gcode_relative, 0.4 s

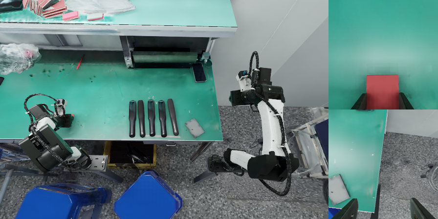R 267 -380 228, 46 4 -89, 13 -99 3, 63. L 235 497 39, 56 1 -83, -1 -100 -1, 39. Camera -168 -17 951, 45 -2 -89, 0 -100 2

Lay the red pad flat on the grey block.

T1 G91 G1 X6.5 Y-38.1 Z-0.1 A0.1 B0.3 C-7.1 S63.9
T2 G91 G1 X24.9 Y-52.3 Z9.0 A-0.2 B0.1 C-10.8 S27.3
